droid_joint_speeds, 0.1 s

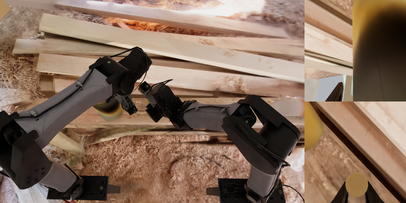R joints 47 111 56 9 0 -1, 317 48 16, 46 50 -73, 74 -68 1, 27. L joints -38 97 81 -63 -37 109, 337 176 162, 49 40 -78, -61 80 3, 39. Camera -8 -5 763, 41 6 -91, 2 -100 -5

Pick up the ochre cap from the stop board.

[0.00, 0.00, 0.00, 0.01, 0.00, 0.00, 1.00, 0.01, 0.00, 0.00, 0.01, 0.00, 0.02, 0.57]
